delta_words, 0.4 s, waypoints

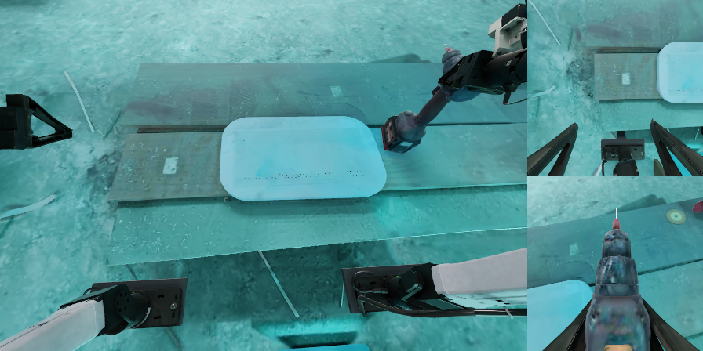R 482 294 399, 9 74 67, 99 2 -16, 54. L -341 222 168, -1 89 45, 100 -1 4, 92. Camera 685, 2 91 42, 100 -2 0

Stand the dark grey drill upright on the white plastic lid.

R up 28 tipaway 3 tipright 1 close 41 L right 0
